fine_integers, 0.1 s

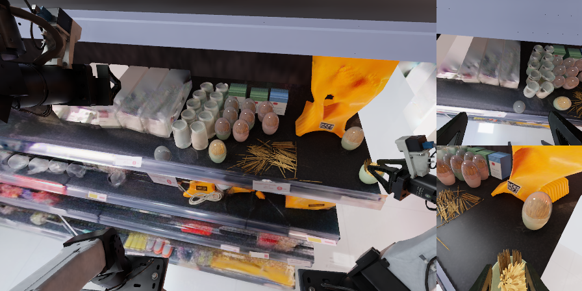R 292 -373 66, 76 50 -41, 54 -84 -2, 37. L 277 287 317, 83 -3 -56, -2 -100 2, 92. Camera -82 -2 572, 64 8 -76, 8 -100 -4
29192,-37301,6574,-23023,-6610,-14784,3672,27716,28706,31717,27532,-147,14559,9220

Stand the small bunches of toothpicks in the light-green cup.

28630,-37758,7742,-23030,-6661,-14812,3646,27723,28705,31740,27526,-152,14573,9220
